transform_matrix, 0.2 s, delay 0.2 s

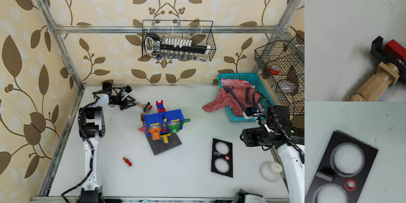R 238 -328 215, 46 8 -88, 14 -99 -1, 29. L 571 188 39, 26 -85 -46, -95 -31 4, 31. Camera -120 54 893, 63 2 -78, 1 -100 -2
right matrix: 0.875 0.136 0.464 0.238 0.113 -0.991 0.076 -0.328 0.470 -0.014 -0.883 0.215; gripper: 0.029
left matrix: 0.175 -0.951 0.256 0.571 -0.430 -0.307 -0.849 0.188 0.886 0.039 -0.462 0.039; gripper: 0.031

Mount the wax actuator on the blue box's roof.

right matrix: 0.876 0.135 0.463 0.238 0.113 -0.991 0.075 -0.328 0.469 -0.013 -0.883 0.214
left matrix: 0.174 -0.949 0.261 0.577 -0.428 -0.312 -0.848 0.172 0.887 0.035 -0.461 0.030
